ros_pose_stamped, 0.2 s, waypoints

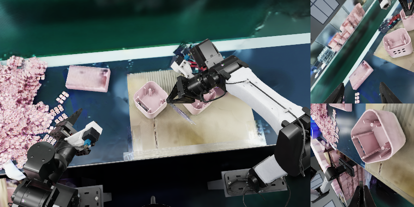R 271 -49 153, -11 72 -68, -1 -68 -73, 7. L 216 202 226, 83 -45 -33, -55 -55 -62, 55. Camera 1 29 958, 31 -3 -95, -11 -99 0
right_pose: {position: {x: 0.2709, y: -0.0488, z: 0.1528}, orientation: {x: -0.916, y: -0.017, z: 0.054, w: 0.397}}
right_gripper: {position: 0.0075}
left_pose: {position: {x: 0.2159, y: 0.2019, z: 0.2263}, orientation: {x: -0.669, y: 0.469, z: -0.573, w: 0.064}}
left_gripper: {position: 0.0555}

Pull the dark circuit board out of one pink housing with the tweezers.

right_pose: {position: {x: 0.2788, y: 0.0076, z: 0.1835}, orientation: {x: -0.863, y: -0.047, z: 0.075, w: 0.498}}
right_gripper: {position: 0.0029}
left_pose: {position: {x: 0.2153, y: 0.1813, z: 0.2321}, orientation: {x: -0.597, y: 0.498, z: -0.623, w: 0.088}}
left_gripper: {position: 0.0543}
